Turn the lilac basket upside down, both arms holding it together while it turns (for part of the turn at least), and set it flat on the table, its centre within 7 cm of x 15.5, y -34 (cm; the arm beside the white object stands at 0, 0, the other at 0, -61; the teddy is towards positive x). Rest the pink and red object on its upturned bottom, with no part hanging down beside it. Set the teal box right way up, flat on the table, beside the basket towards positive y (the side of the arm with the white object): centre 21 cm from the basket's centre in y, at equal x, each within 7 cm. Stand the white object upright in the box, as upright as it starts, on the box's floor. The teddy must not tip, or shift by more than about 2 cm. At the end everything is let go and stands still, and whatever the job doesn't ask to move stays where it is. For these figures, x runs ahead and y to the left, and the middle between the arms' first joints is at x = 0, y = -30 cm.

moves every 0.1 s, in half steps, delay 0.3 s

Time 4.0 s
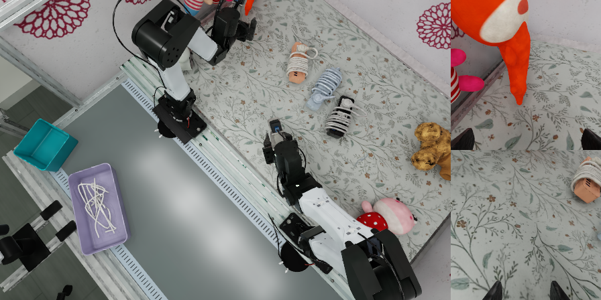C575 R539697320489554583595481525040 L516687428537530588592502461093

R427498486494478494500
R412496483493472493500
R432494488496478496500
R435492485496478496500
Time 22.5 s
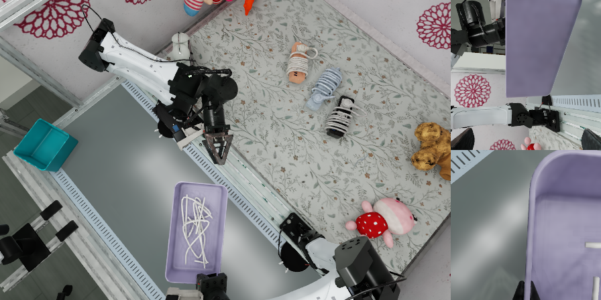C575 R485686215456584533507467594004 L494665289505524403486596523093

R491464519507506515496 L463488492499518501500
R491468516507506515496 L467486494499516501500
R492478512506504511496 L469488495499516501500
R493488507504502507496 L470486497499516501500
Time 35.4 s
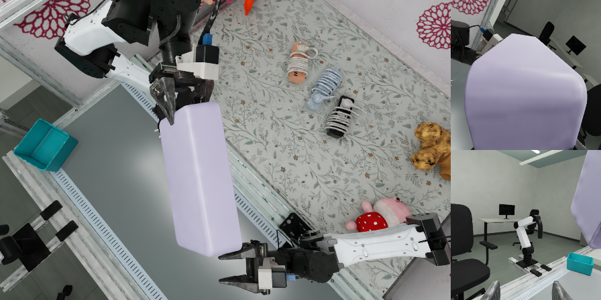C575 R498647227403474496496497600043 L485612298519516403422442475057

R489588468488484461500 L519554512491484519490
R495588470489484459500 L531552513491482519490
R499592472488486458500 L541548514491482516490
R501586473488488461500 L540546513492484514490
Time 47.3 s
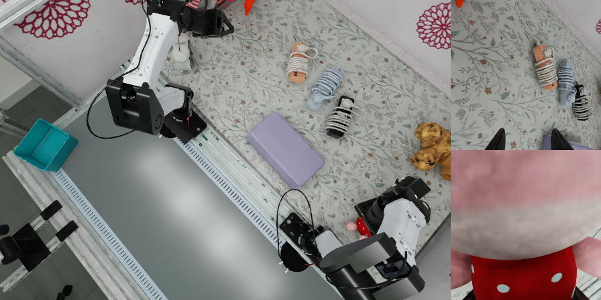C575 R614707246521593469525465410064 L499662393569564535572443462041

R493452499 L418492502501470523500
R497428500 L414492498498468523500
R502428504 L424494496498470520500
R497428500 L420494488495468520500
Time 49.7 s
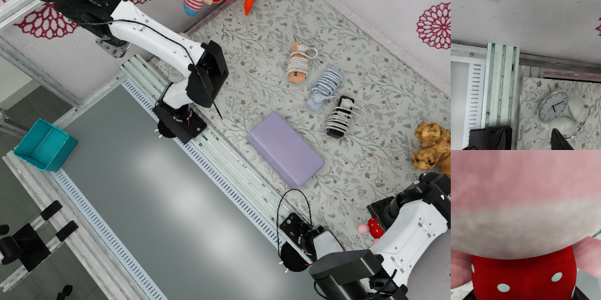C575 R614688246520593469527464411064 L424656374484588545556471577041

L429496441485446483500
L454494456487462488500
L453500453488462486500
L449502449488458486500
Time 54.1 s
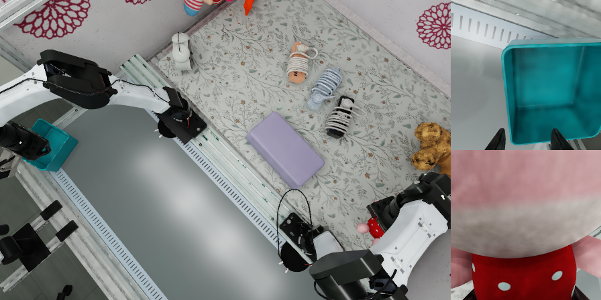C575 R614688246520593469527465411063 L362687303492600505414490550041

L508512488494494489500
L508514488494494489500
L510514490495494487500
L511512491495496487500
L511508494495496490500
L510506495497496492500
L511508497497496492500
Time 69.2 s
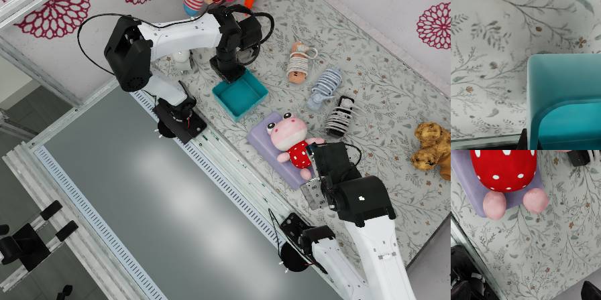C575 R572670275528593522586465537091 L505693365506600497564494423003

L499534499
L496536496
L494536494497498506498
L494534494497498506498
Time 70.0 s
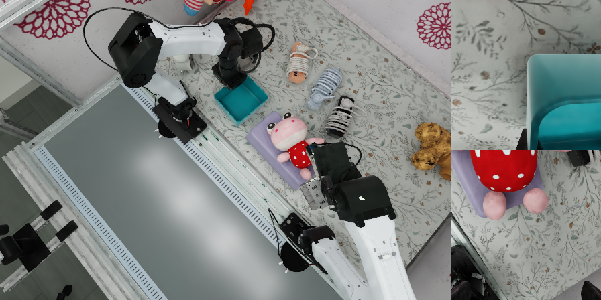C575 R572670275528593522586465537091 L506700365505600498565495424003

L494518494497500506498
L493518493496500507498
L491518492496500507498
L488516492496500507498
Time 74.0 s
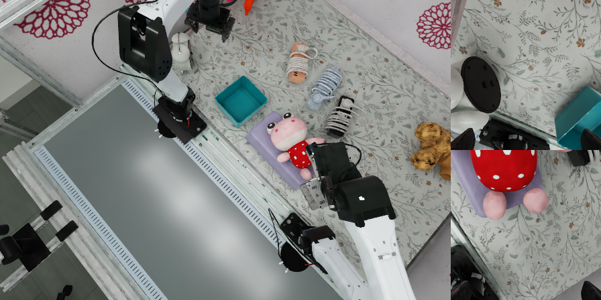C575 R572670275528593522586465537091 L489671395496600507594506467092

L420502521496472504500
L431506506494476503500
L443510479493480499500
L455514460491482497500
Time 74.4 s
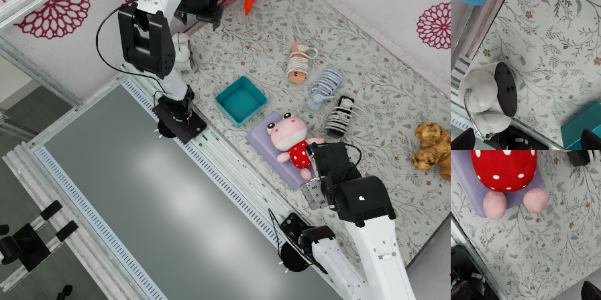C575 R572670275528593522586465537091 L477668403494599508599507484092

L460518449490484496500
L472518457487488496500
L482520461487490496500
L489522465486494495500
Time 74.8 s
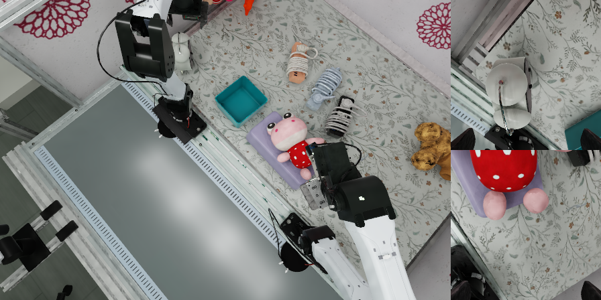C575 R572670275528593522586465537091 L468668400494599508600506497092

L491522463489494495500
L492520468489494495500
L495518470490496496500
L496518475490496496500
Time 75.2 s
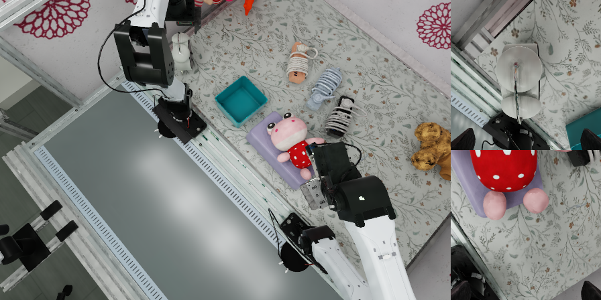C575 R572670275528593522586465537091 L465669395496600506600504503092

L498518473487496496500
L496518472487496496500
L498518473487496496500
L499518477489498497500
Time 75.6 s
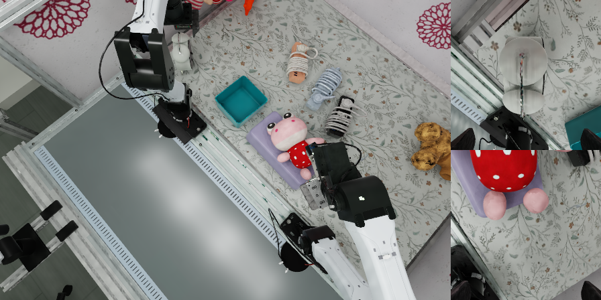C575 R572670275528593522586465537091 L464670393498600505600502506092

L501516482490500499500
L501514484490500499500
L502514486490500499500
L501514487490500499500
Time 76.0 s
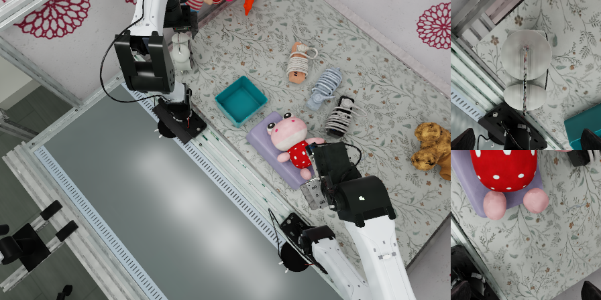C575 R572670275528593522586465537091 L463670391498600504600501508092

L501514487490500499500
L501514487490500499500
L501514487490500499500
L501514487490500499500
L501512487493500499500
L500510492493500499500
L500506497
hold
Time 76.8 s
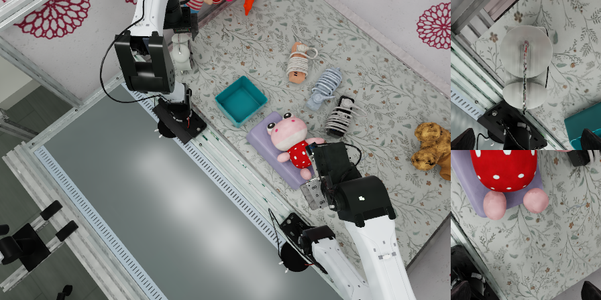C575 R572670275528593522586465537091 L463671390499600502600501508092

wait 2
L498504517
L495506534
L493522545
L494532555507502501500
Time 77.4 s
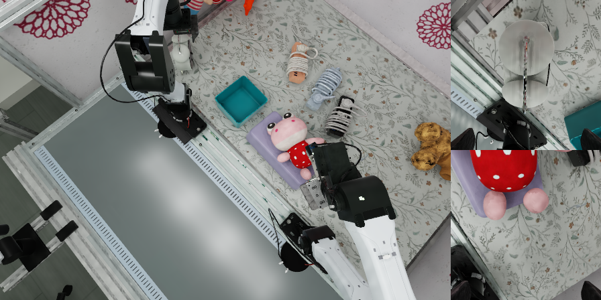C575 R572670275528593522586465537091 L463672390499600500600501508092

L497552544511502500500
L498572528508502500500
L498582517506502500500
L499580521508502500500
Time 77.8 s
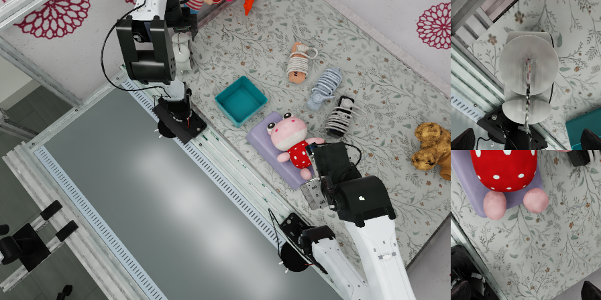C575 R572670275528593522586465537091 L463678395499600498600501508092

L501564525511500500500
L501550525511500500500
L501526525511500500500
L501512523510500501500
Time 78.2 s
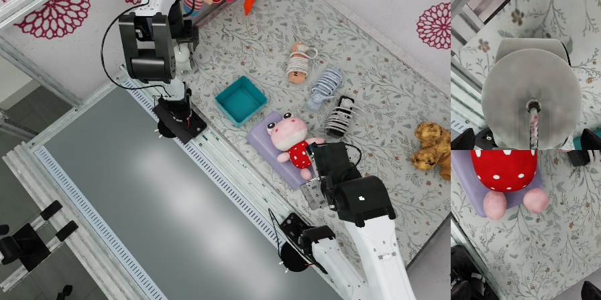C575 R572670275528593522586465537091 L462691394499600495600501507092

L500504517507500501460
L500504511504500501460
L500504508503500500460
L500502506503500500460
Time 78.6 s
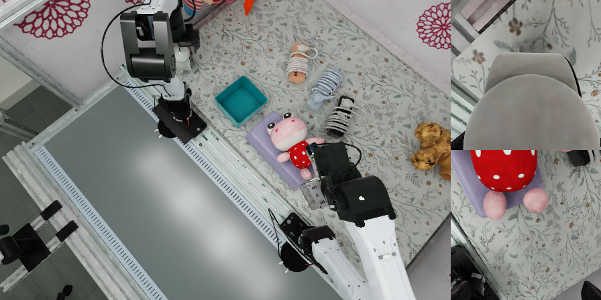C575 R572670275528593522586465537091 L462694396499600499600501507073

L500502506501500501460
L502504504500500500460
L500504506
L500504506
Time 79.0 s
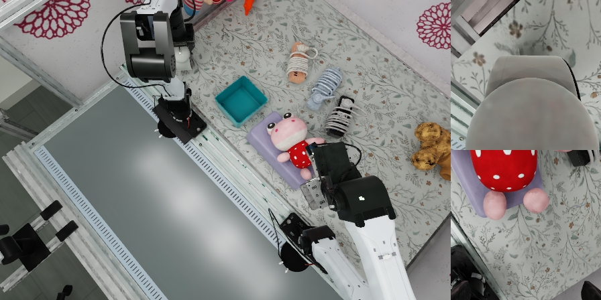C575 R572670275528593522586465537091 L462694396499600499600501507058

L500502506
L500504506
L500490506
L500476506
L509452505503502500490
L514428505503506500490
L533420503504512501490
L549422494504518501490
L564434476501524501490
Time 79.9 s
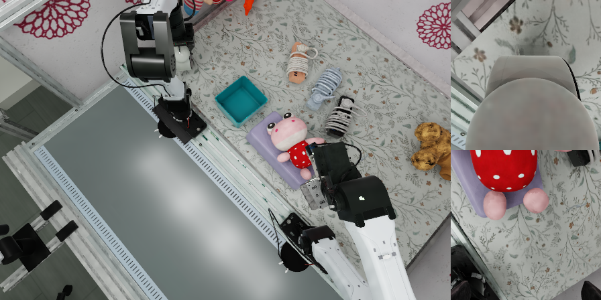C575 R572670275528593522586465537091 L463690396499600498600501507058

L570442464501524501490
L552454472504516501490
L552456472506516500490
L557456472506518500490
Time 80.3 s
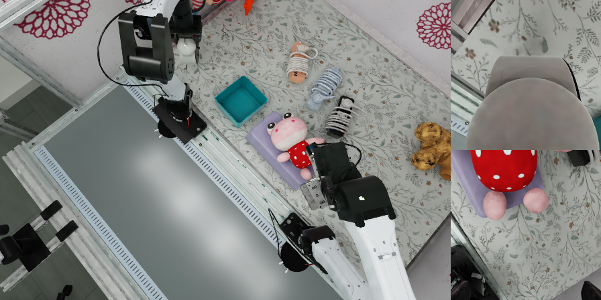C575 R572670275528593522586465537091 L472682394498600497600502491058

L546460480507514498490
L553460476508518497490
L554460469508518497490
L546464475508516497490
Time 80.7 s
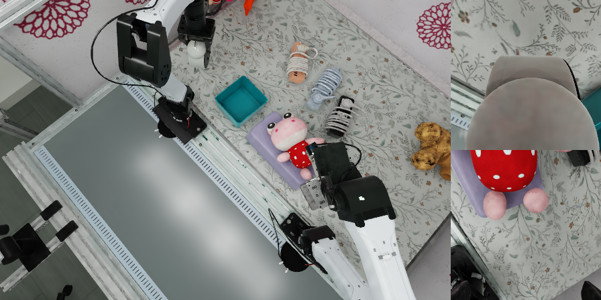C575 R572670275528593522586465537091 L482678388497600496597502477058

L550462470508518494490
L553464467508518494490
L545466473507514496490
L550466468508518494490
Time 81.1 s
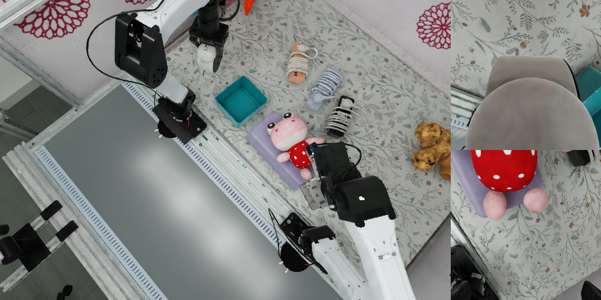C575 R572670275528593522586465537091 L489676384498600497594501466058

L551468463507518493490
L542472471507514496490
L546472463506516494490
L550474456506518494490
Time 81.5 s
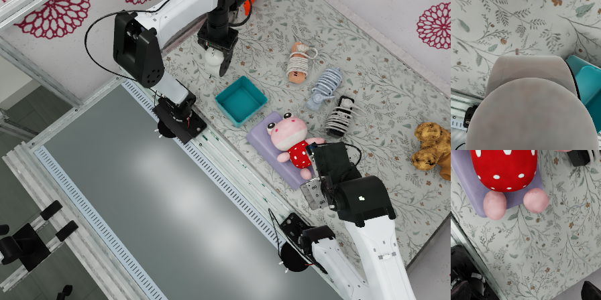C575 R572670275528593522586465537091 L497674377497600498588501453058

L542476465506516494490
L544478459504518496490
L543480458504516496490
L540480464506514497490
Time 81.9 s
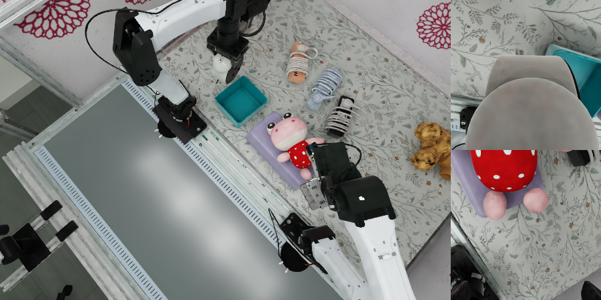C575 R572670275528593522586465537091 L505672369499600499580500440058

L537482464504512496490
L532482469504508496490
L529482470504510496490
L525482474504508496490
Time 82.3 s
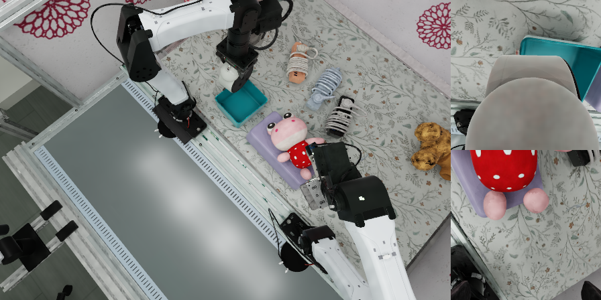C575 R572670275528593522586465537091 L510671362498600499573501432058

L521482481504504496490
L518484484503504494490
L518484484503504494490
L518484484503504494490
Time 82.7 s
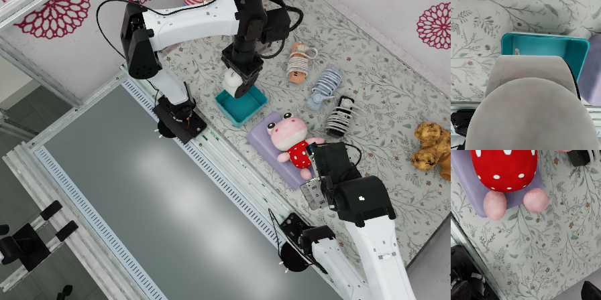C575 R572670275528593522586465537091 L513671358497600499569501427058

L519484485503502494490
L518484487503502494490
L518484487503502494490
L515484490503502494490
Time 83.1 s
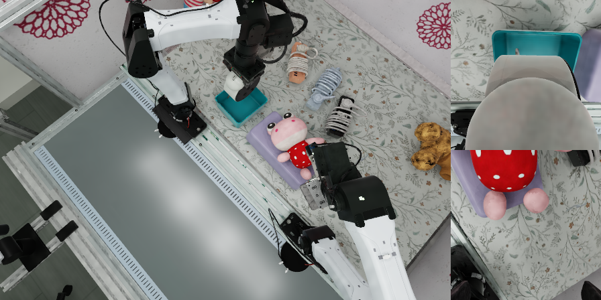C575 R572670275528593522586465537091 L514671355497600499566501425058

L513484495504500493490
L511484500503498494490
L511484500503498494490
L511484500504498493490
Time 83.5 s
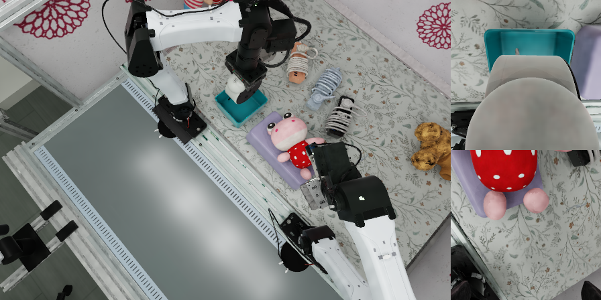C575 R572670275528593522586465537091 L515671353497600499564501423058

L511484500503498494490
L511484500503498494490
L510484501503498494490
L510484501503498494490
L510484501503498494490
L510484501504498493490
L510484501503498494490
L510486501503498494490
L507490501
L507490501
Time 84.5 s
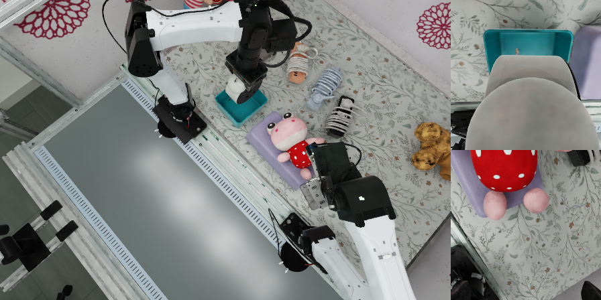C575 R572670275528593522586465537091 L515670353498600499564501423058

L507490501
L507490501
L507490501
L507490501
L506492500
L503496500
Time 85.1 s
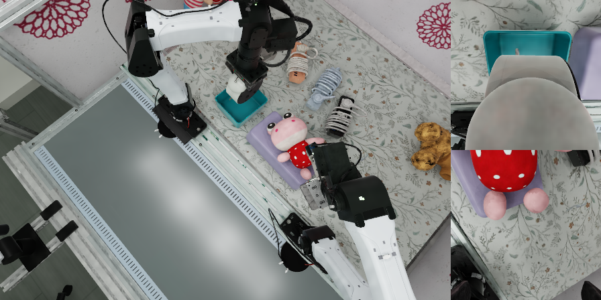C575 R572670275528593522586465537091 L516670353498600499565501424058

hold
hold
hold
L500512503
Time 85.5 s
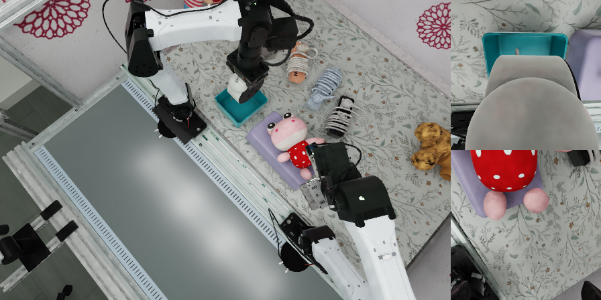C575 R572670275528593522586465537091 L516669353499600500565500424058

L497524503
L497548503
L496568502
L499576501
L506574503
L509568503503502491490
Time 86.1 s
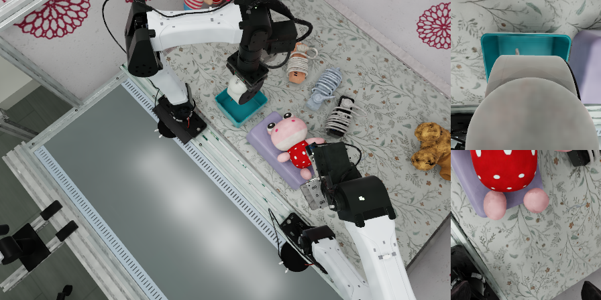C575 R572670275528593522586465537091 L515675353497600500565502424058

L510564504503502491490
L509554503503502491490
L509544503503500491490
L509534503501500493490
